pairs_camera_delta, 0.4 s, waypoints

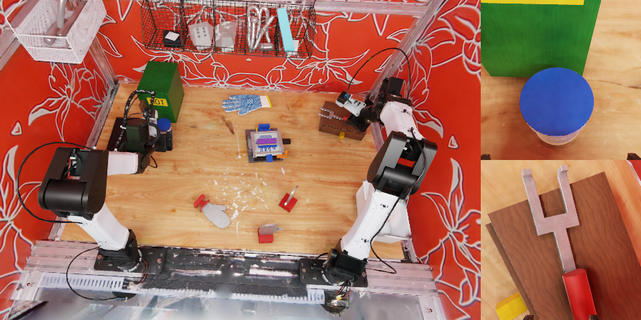R 411 -155 971, -17 -5 98, 62 -78 7, 34. L -298 -96 958, 5 -43 90, 100 7 -2, 84. Camera 857, 2 -50 -86

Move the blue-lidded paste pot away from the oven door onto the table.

R: position x=+25 y=+2 z=-8 rotation rx=-3.5 ry=-9.7 rz=-13.5 grip=-1 | L: position x=-1 y=-4 z=+0 rotation rx=+0.3 ry=-0.1 rz=+0.3 grip=+1
